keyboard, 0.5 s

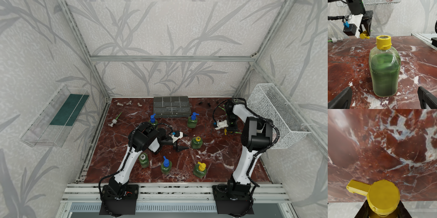R 461 824 474, 31 94 -11, 22 5 98, 32. L 144 829 399, 100 4 -5, -5 0 -100, 83. Camera 886, -1 77 64, 100 1 0

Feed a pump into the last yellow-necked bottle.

R> a58 r60 s13 i7 e2 j19 x32 L> x1
